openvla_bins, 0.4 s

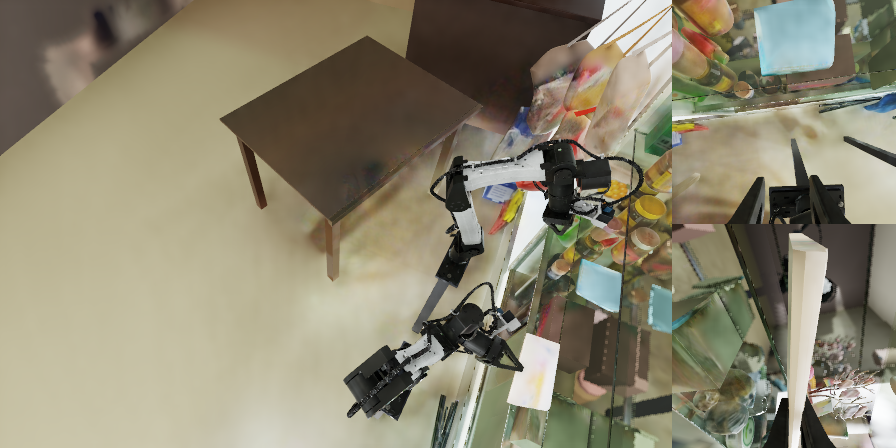R 457 359 979, 84 49 -22, -6 -32 -95, 9. L 617 9 1063, 39 67 63, -54 72 -44, 32. Camera 1315, 0 -53 -85

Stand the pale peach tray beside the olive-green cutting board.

135 118 159 162 132 112 0 128 128 128 128 128 128 87
